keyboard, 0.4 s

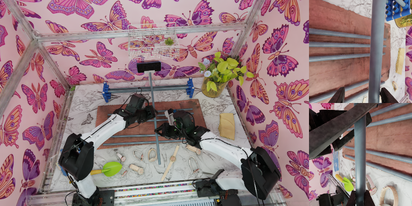R 5 791 366, -77 57 28, 62 78 12, 12. L -18 798 470, 56 71 43, 77 -63 4, 50. Camera 943, -1 83 56, 100 1 0

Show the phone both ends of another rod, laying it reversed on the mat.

R> r1 x12
